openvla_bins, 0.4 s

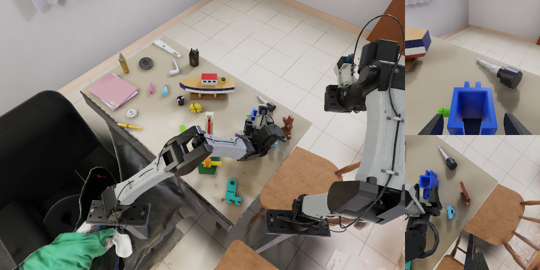R 380 -90 700, 3 8 100, 100 5 -3, 0. L 227 -69 977, 13 -67 73, 99 10 -8, 59. Camera 857, -1 -53 -85

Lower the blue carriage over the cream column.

128 128 128 128 128 128 0 128 128 128 128 128 128 167
